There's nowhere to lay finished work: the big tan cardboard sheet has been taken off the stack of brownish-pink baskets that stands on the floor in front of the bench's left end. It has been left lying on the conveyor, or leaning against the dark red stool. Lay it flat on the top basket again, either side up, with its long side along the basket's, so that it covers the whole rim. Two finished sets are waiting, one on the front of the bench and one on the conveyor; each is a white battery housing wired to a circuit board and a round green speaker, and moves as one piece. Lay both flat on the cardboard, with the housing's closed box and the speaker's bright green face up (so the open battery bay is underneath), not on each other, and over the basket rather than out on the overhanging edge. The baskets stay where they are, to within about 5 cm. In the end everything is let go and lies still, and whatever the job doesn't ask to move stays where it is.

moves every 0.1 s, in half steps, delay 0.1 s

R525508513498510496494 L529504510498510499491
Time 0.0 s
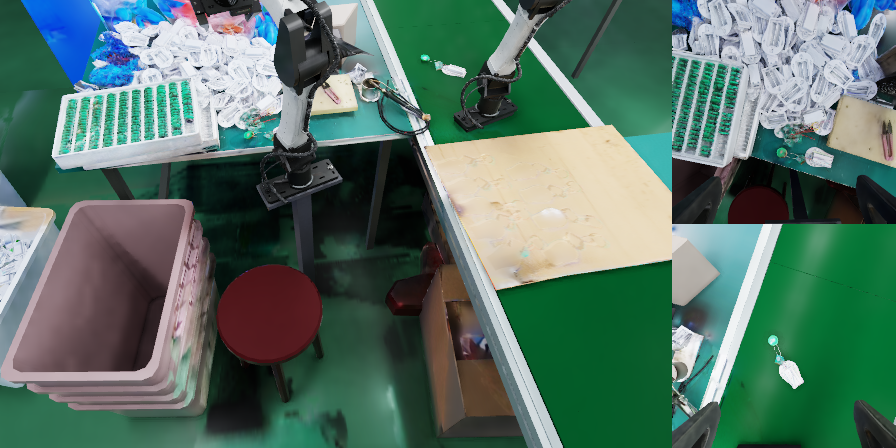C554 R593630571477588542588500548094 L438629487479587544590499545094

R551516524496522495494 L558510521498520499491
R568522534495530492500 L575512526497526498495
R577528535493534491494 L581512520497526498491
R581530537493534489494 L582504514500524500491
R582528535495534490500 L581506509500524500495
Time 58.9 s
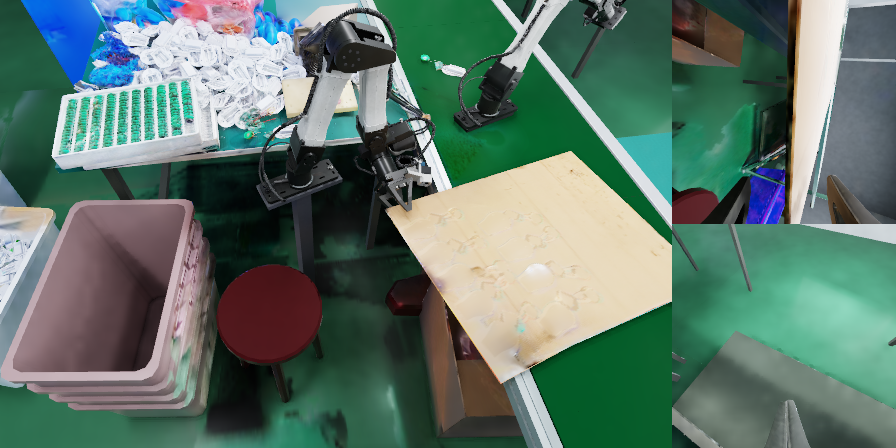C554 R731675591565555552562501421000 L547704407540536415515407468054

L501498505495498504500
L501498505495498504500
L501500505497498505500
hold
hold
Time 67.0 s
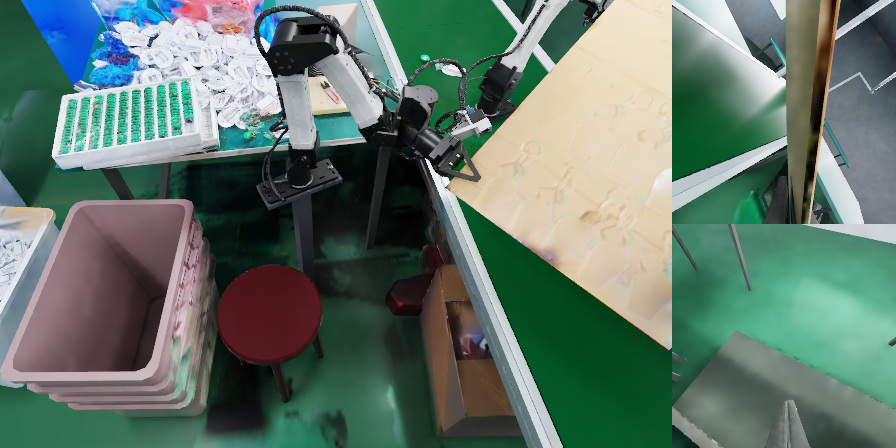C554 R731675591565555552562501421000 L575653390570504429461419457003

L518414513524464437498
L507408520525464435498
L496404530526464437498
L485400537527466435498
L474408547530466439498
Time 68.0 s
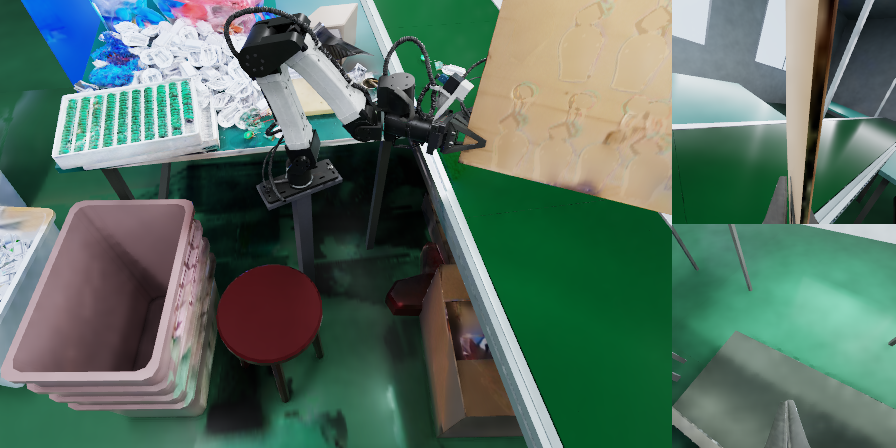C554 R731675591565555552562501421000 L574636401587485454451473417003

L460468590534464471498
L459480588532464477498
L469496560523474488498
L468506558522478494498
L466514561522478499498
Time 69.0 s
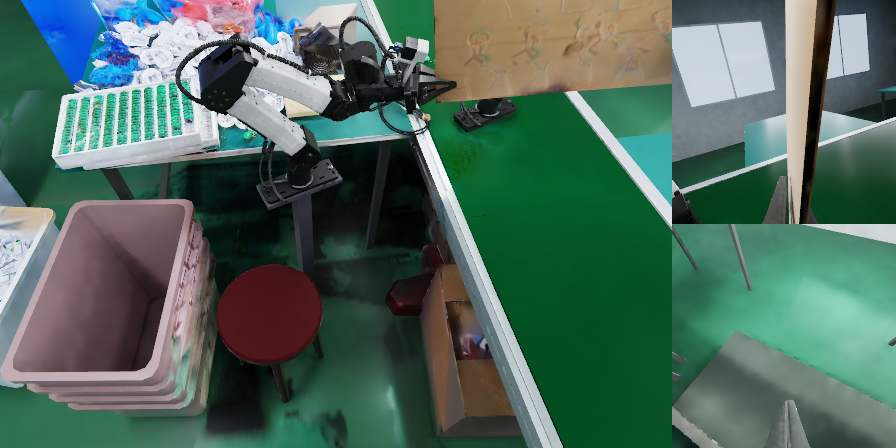C554 R731675591565555552562501421000 L562626433596475484489521403003

L456524550516482505498
L459528545512484507498
L454528545512482507498
L451528547513482510498
L456532542508484510498
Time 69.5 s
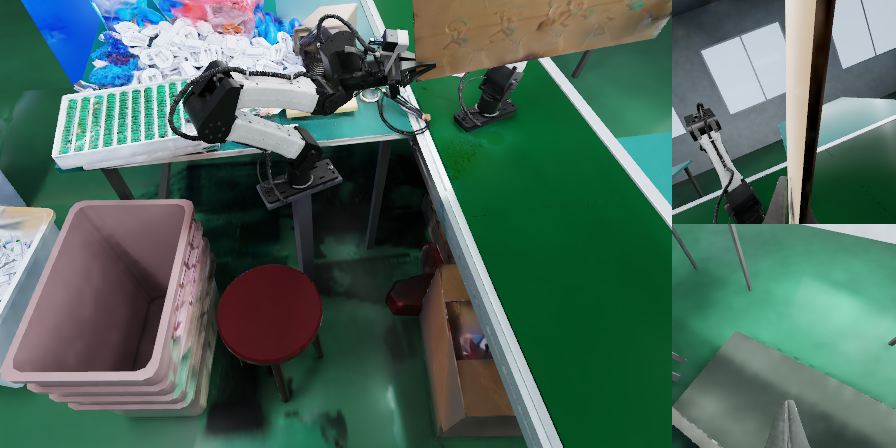C554 R731675591565555552562501421000 L552624446597474496507538408003

L452532541507482511498
L450536540507480511498
L458538535502484513498
L453536535502480513498
L448534536504478512498
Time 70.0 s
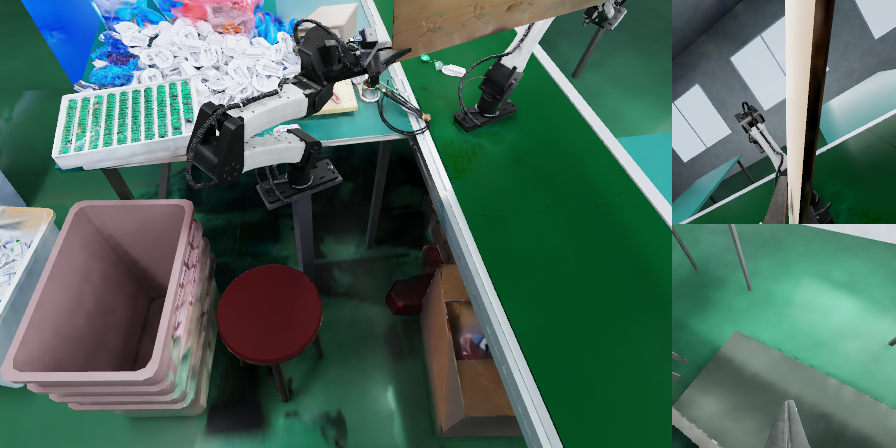C554 R731675591565555552562501421000 L540621455596474510524555420003

L460538532497482512498
L457538533497480512498
L453538532496478514498
L438534537501470514498
L437534539501468514498
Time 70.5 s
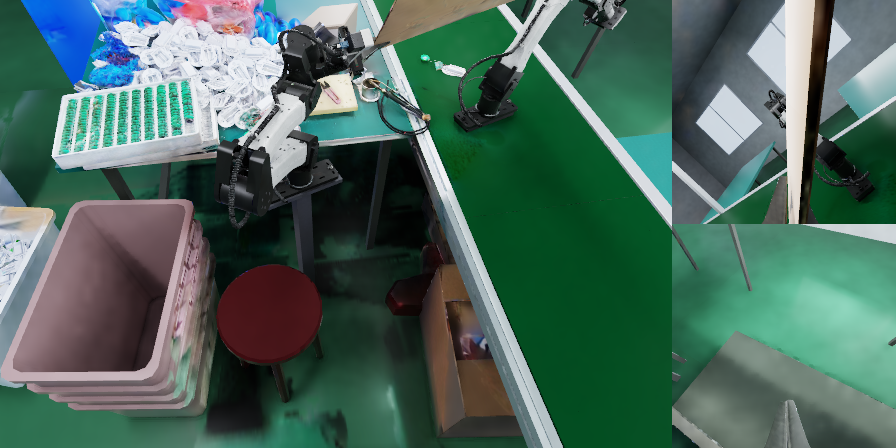C554 R731675591565555552562501421000 L529621462594476526535570438003

L441534532498468515498
L445534530496470514498
L464532521487482506498
L468530523484484504498
L468526523483482501498
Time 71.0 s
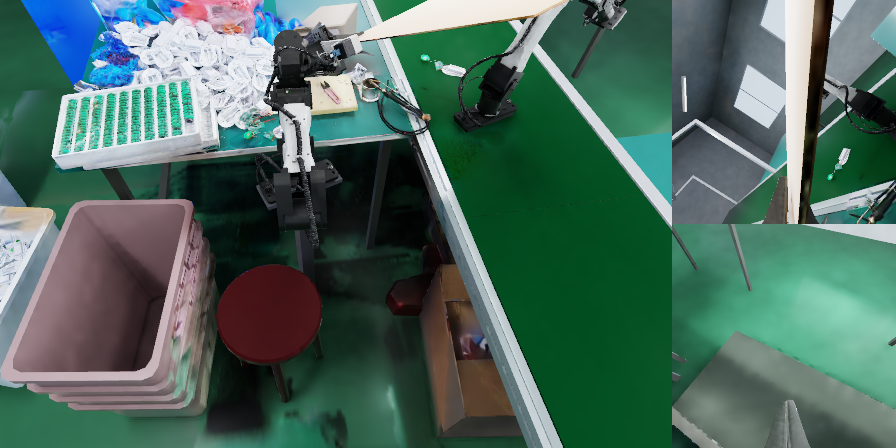C554 R731675591565555552562501421000 L517622467587481545539583461003

L462524524486478501498
L473520521483484494498
L477518519479488492498
L479518520480488490498
L473516521480486490498
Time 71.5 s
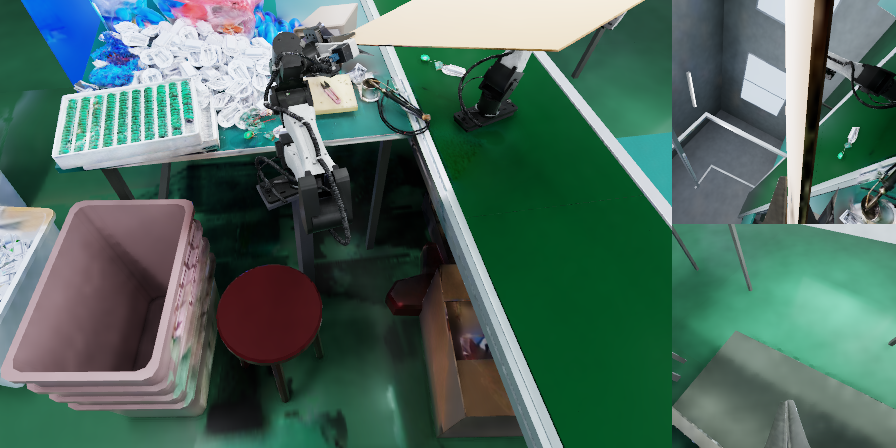C554 R731675591565555552562501421000 L512624469583485554536588470003

L475514522481486489498
L476512521481486489498
L477512519482486487498
L475510518482486487498
L481510516480490483498
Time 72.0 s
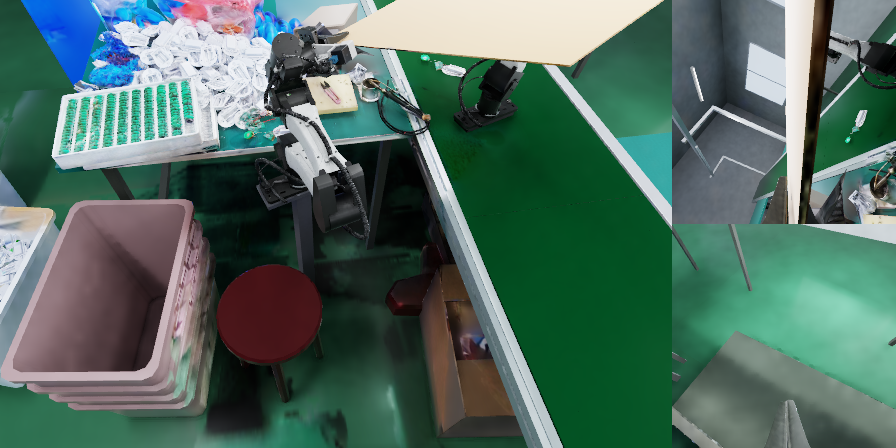C554 R731675591565555552562501421000 L508624471579487560534591476003

L486510515479494480498
L490510513477496479498
L490510513477496479498
L491510515476496478498
L489510514476496478498
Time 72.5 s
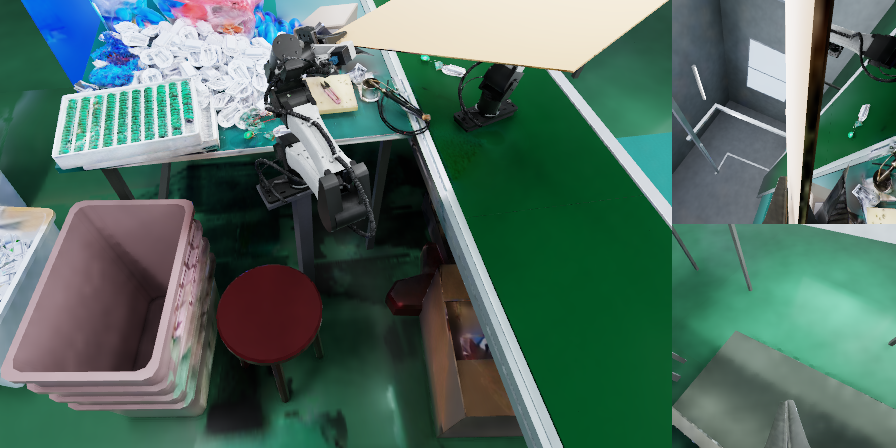C554 R731675591565555552562501421000 L508624471578487562533592478003

L489510514477496479498
L489506514481496481498
L490506513484496484498
L493504512487496487498
L495506509492498490498
